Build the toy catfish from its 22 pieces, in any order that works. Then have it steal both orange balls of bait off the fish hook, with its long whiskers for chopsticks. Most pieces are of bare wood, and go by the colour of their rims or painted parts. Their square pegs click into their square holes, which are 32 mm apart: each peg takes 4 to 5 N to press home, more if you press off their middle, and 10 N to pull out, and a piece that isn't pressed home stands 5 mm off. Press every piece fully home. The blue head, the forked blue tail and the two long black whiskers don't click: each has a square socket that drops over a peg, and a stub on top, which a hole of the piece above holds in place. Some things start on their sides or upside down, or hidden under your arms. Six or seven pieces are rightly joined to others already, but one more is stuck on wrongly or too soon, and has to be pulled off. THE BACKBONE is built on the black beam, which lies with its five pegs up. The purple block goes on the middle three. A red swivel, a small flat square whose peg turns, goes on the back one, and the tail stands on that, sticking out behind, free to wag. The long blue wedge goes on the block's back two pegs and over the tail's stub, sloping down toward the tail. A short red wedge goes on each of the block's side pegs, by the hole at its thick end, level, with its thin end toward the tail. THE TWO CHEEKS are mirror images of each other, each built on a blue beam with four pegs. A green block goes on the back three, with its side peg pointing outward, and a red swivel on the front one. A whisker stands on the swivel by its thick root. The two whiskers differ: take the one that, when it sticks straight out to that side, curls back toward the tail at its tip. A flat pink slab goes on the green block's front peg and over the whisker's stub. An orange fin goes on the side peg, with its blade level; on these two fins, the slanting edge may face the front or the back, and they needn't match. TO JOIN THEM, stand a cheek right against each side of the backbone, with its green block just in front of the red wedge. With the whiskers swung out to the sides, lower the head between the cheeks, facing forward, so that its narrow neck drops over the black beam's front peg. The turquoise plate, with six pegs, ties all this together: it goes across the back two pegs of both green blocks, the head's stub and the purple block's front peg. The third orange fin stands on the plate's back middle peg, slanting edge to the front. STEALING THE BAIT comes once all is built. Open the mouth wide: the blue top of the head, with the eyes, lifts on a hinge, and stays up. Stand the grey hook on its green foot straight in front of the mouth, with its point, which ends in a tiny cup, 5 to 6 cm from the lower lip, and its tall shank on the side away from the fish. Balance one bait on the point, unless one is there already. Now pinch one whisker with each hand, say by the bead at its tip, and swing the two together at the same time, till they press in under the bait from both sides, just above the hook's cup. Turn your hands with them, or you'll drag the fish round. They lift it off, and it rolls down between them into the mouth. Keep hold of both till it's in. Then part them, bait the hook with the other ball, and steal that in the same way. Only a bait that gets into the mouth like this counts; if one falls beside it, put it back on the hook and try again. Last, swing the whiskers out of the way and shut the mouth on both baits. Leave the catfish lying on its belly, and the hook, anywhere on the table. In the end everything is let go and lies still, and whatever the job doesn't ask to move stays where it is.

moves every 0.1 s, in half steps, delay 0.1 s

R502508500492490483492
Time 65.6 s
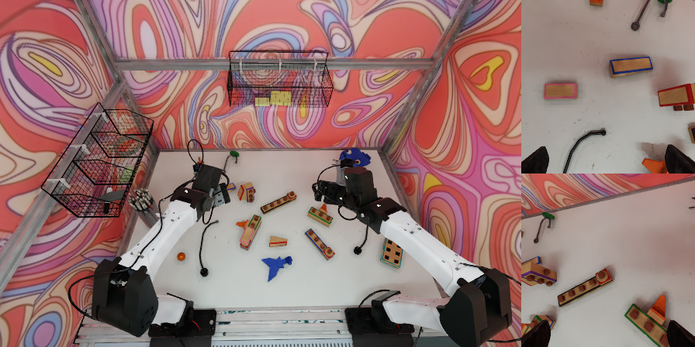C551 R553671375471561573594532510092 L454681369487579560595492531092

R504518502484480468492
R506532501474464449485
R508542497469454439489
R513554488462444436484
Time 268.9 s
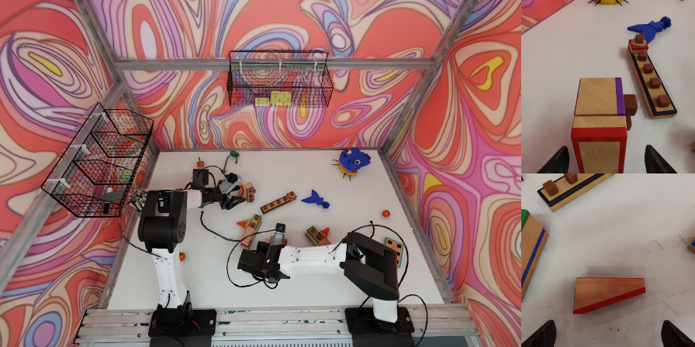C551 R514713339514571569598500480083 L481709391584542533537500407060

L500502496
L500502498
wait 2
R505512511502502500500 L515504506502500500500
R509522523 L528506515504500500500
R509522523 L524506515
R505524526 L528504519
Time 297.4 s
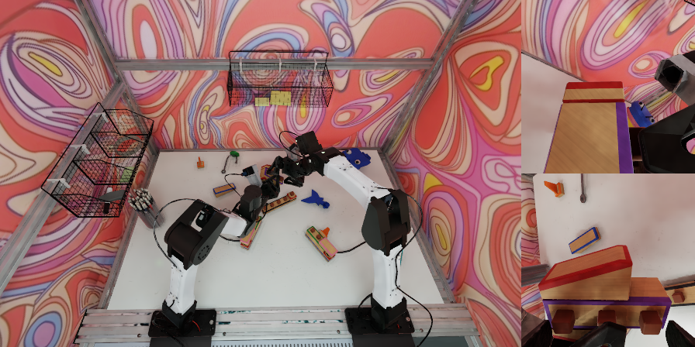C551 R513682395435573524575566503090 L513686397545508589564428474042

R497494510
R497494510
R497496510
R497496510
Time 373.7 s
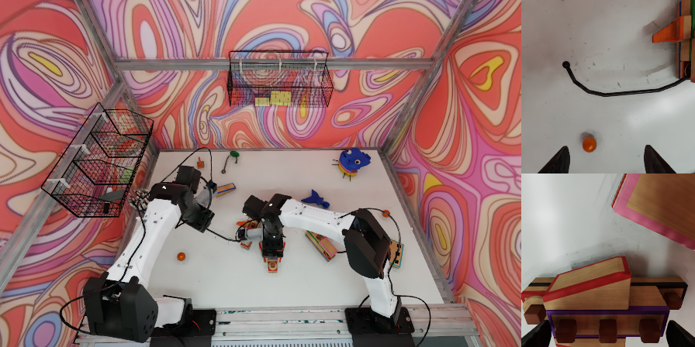C551 R507708338498600500499500600091 L449683346506596525588506453059

R550424500502512504500 L545500523492462487500
R601434504504528504500 L570508530486438482491
R633446515505542507500 L582516531479418476491
R651462521505554507500 L586522526475404479489
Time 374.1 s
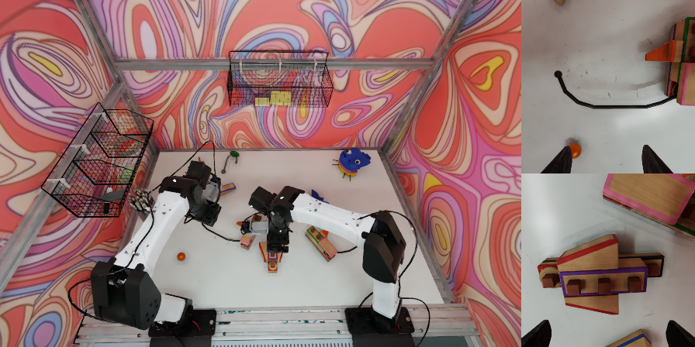C551 R521696339494600504512497599091 L461684352508597521597497477050

R640466526509556511500 L583522524473396479494
R607474522509546509500 L581520521474390483492
R580482517507536507500 L577520519474388487494
R544502513502520502500 L575522517473386491491
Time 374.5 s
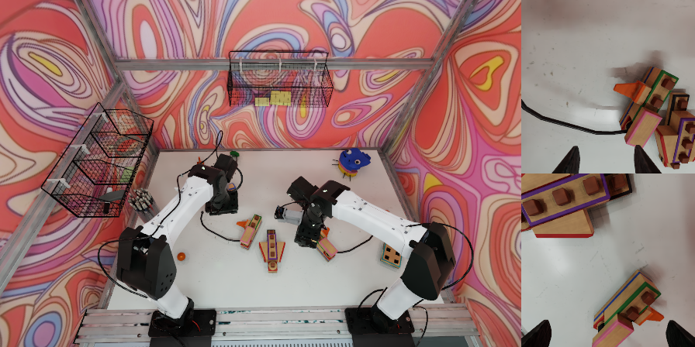C551 R539690342491599509535495594091 L476687359508599515596488525039

R521518508498510498500 L572524514473386495494
R508520503 L570526512474386499492
R504520504 L565526508474386501495
R506520503 L557530505474392505493
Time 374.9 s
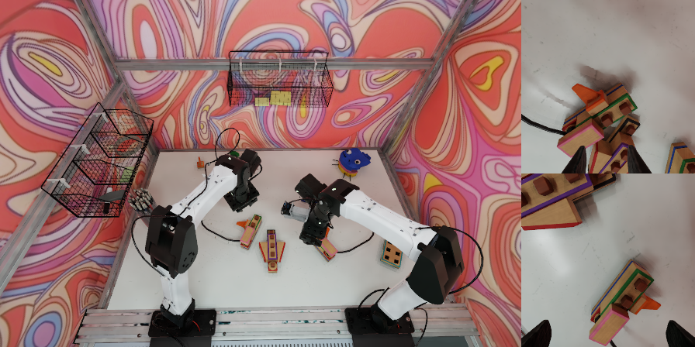C551 R540690342492599509537495593091 L491690365507599509571489570030

R506520503 L549536502477398509495
R506518501 L523550487479428511500
R506518503 L499562476483454510500
R504518504 L483550474487474512500
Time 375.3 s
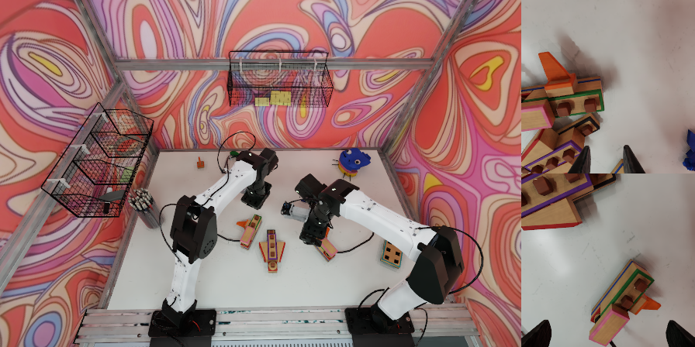C551 R540690342492599509537495593091 L498695367504600504546494589027

R504518504 L483536478489486509500
R504518504 L488518487495492507500
R506518503 L488516485493494507500
R504518504 L488516483493496509500
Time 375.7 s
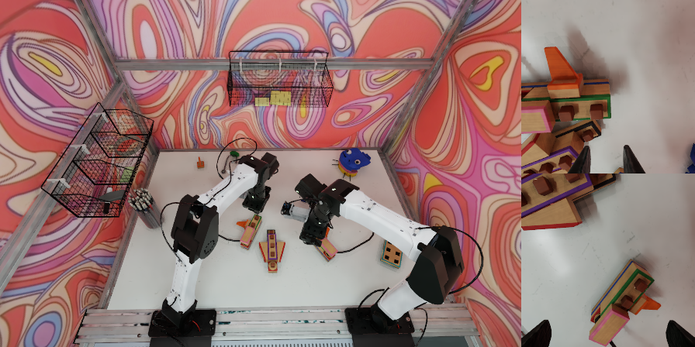C551 R540691342492599509537495593091 L498698367503600504541495591027

R504516502 L486516482491498509500
R504512502 L486516482491498509500
R504512502 L486516482491498509500
R504512502 L486516482491498509500
R504512502 L486516482491498509500
R504512502 L486516482491498509500
R504512502 L486516482491498509500
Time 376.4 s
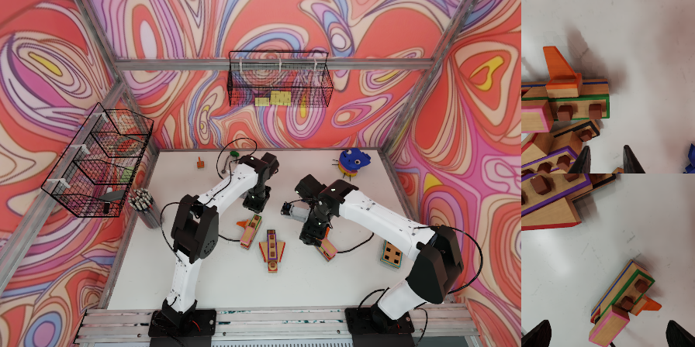C551 R540691342492599508537495593091 L498698367503600504540495591027

R504510502 L486516482491500509500
R502506502 L486514484493500507500
L490510487495500507500
L493504491
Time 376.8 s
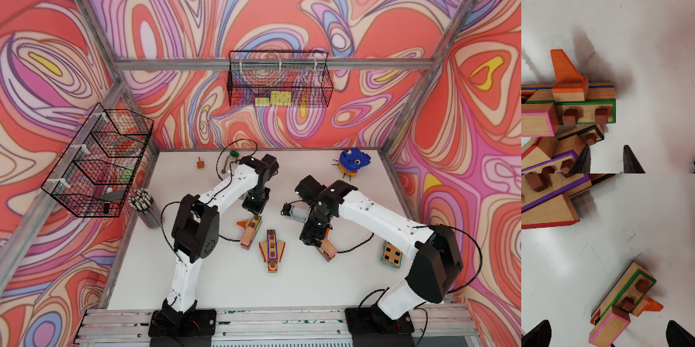C551 R540692342492599508538496593091 L496700365501600501540498592027

L495502493
L493502495
L495502495
L495502495
L495502495
L495502495
L495502495
L495502495
L495502495
L497502494
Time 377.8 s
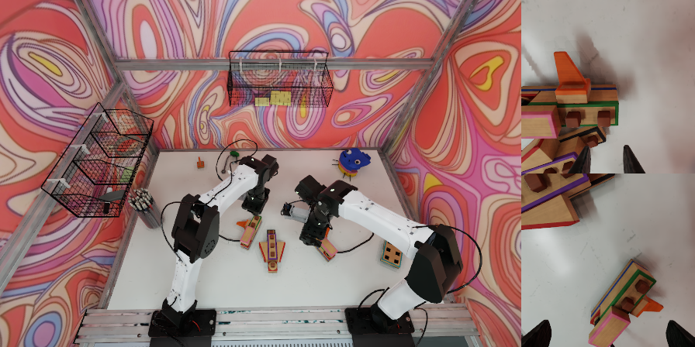C551 R540693342492599508538496592091 L496700365500600501540499592027

L498502496
hold
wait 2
L500518498
L502530498
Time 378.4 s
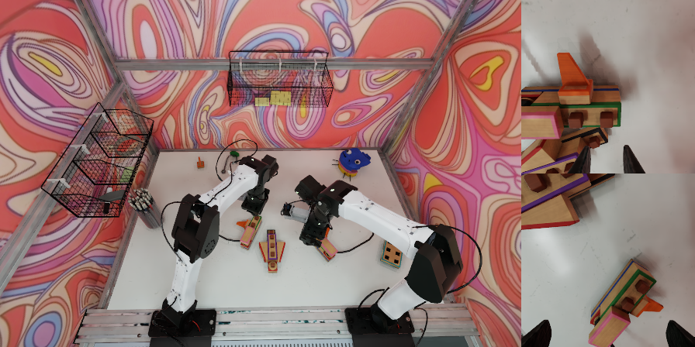C551 R540693342492599508538496592091 L495701364499600499540501592027

L502532500
L507528507
L509524511505500495500
L509522511505500495500
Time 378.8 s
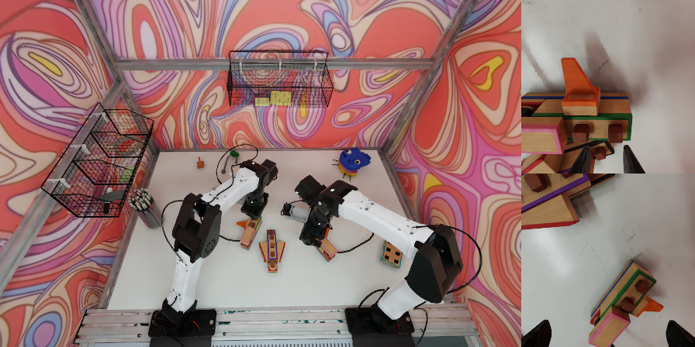C551 R540693342492599508538496592091 L494706363498600498540503592027

L509520511505500495500
L509514511505500495500
L509516511
L509516509
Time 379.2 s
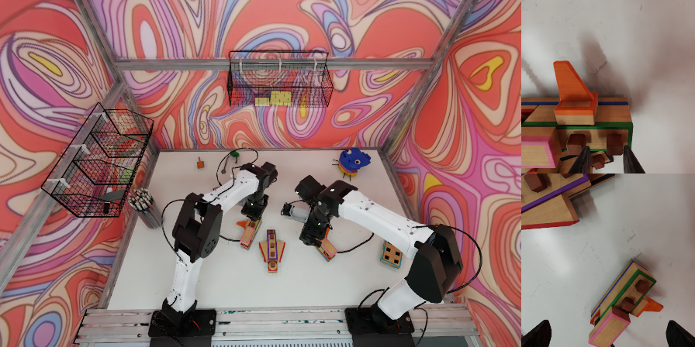C551 R540693342492599508538496592091 L495708364498600499540502592027

L507518509
L507512507
L507508507
L507504507
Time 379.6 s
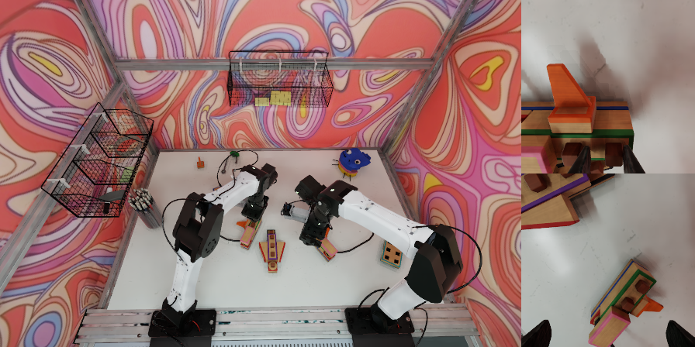C551 R540693342492599508538496592091 L495710364498600499540502592027

L507502507
L507502507
L507502505
L507502505
L507500505
L507500505
L507500505
L505500505
L505500505
L507500505
L507500505
L507500505
L507500507
L507500507
L505500505
L505498505
L505498505
L505498505
L505498505
L505498505
L505498505
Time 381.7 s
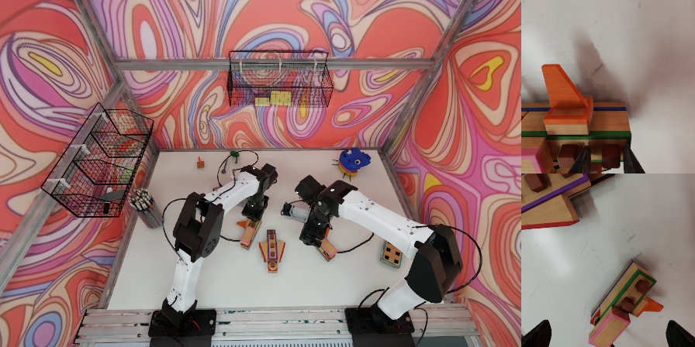C551 R540693342493599508538496592091 L495710364499600500540501592027

L504498504
L504498502
hold
hold
L502498502500500498473
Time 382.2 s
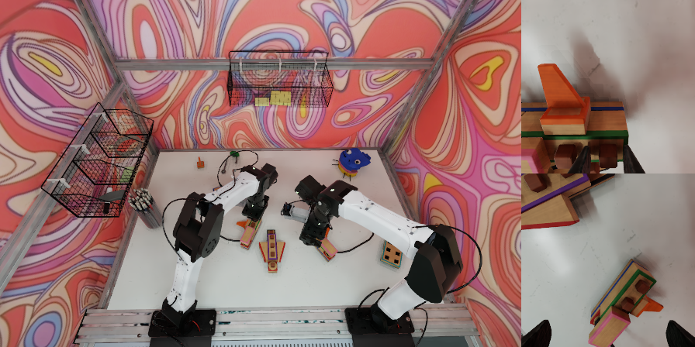C551 R540693342493599508538496592091 L495710365499600500540500592027

L502498502500500498473
L502498500500500500488
L502498500500500500488
L502498500500500500488
R529486505504514504500 L502466502502500498490
R555472508509528507500 L505434505505500495490
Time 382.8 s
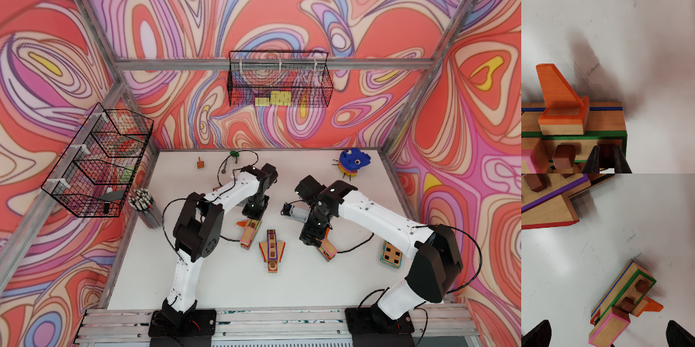C551 R541693343493599508539496592091 L495710365499600500540500592013

R596460513511550511500 L508398501504512498490
R618446514516562512500 L509376493502524498490
R627446515516570512500 L508380479498540502490
R628454509513572511500 L504402465493552507490
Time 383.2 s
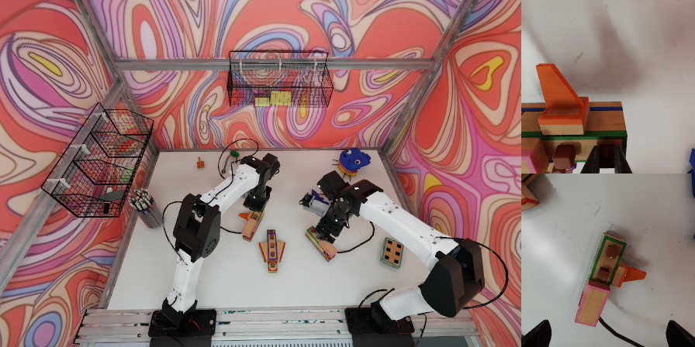C551 R559687346492598516565493575091 L499695369503600506546493589013

R603466504509558507500 L501434458491560509490
R581472501507546505500 L501458460489564509490
R542488501500524502500 L504474463491566509490
R516500500498510502500 L509478471493568507490
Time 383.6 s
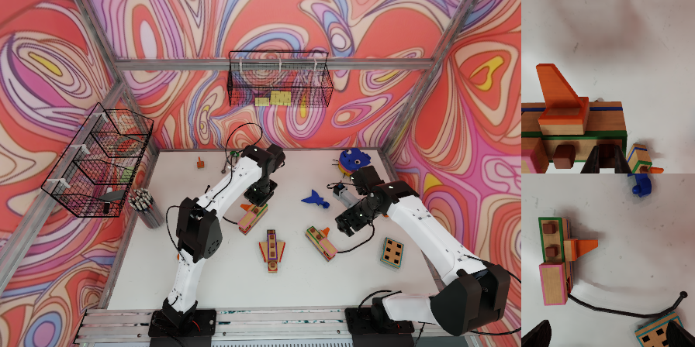C551 R574684348495597522584493553091 L501686365502600504568496573013

L513478474496568504490
L513478476498568504490
L515482476498568502490
L516484478498568502490
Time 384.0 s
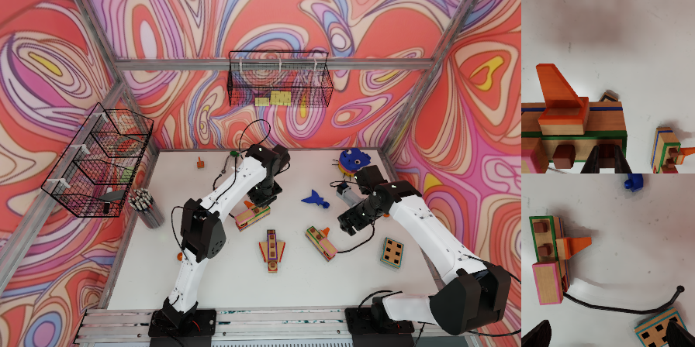C551 R575684348495598521585493553091 L503685362501600502588498548013

L516486482498568502490
L516488482500568502490
L518488482500568500490
L518488482500568500490
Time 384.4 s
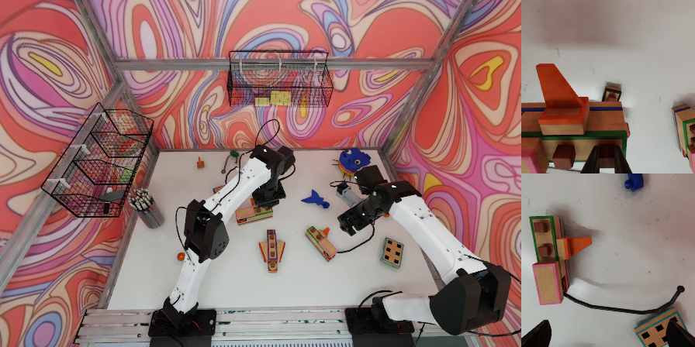C551 R575684348495598521585493553091 L506684359501600502598499519013

L518488484500568500490
L518488486502568500490
L518490484502568500490
L520488484502568500490
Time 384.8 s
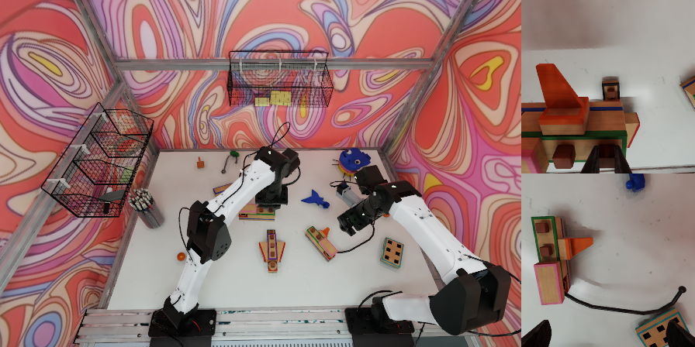C551 R575684348494598521585494553091 L508684357501600501599500488013

L520490486502568500490
L521488488502568500490
L521490488502568498490
L519490488502568498490
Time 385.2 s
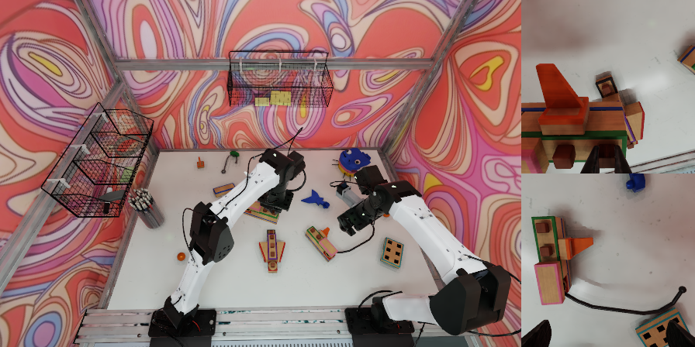C551 R575684348494598521585494553091 L511684355501600501589500455013

L518490486502568498490
L520490486502568498490
L525492487502568498490
L527494489504568498490
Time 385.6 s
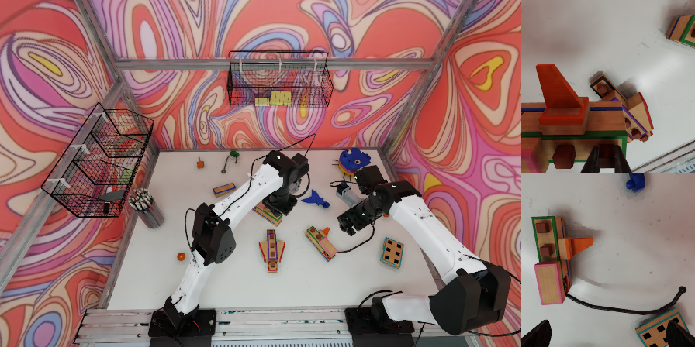C551 R575684348494598521585494553091 L513685353500600500574500433013

L525500487502568498490
L522506485502568498490
L523510487502568498490
L523516489502568498490
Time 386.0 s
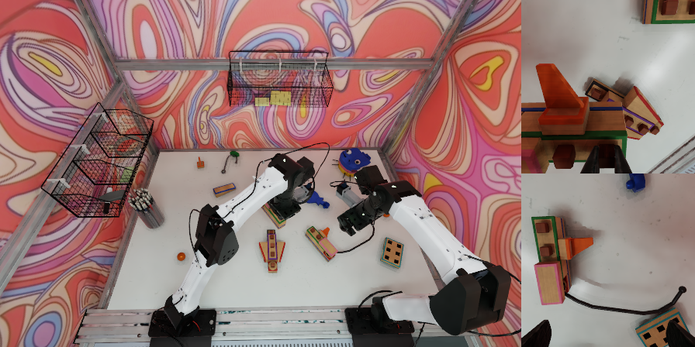C551 R575684348494598521585494553091 L516686351500600499550499413013

L525522491505568495490
L527528491507568493490
L527554493507564491490
L532562500511562487490
